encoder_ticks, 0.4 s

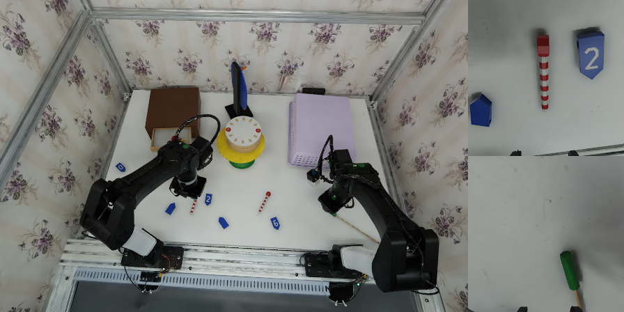R joints 6 74 47 -64 1 -34, 185 -283 78, -1 -1 -100, 65 -76 0, 26. L joints -29 87 62 -71 2 -16, 192 189 95, -11 4 -99, -24 -97 -1, 28. Camera -140 16 950, 50 3 -86, 5 -100 -1
2116,2890,2581,1316,2056,1665,26,1715,3039,2750,1236,2067,1866,28

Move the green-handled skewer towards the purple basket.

1891,2847,2569,1293,2057,1251,26,1715,3039,2750,1236,2067,1866,28
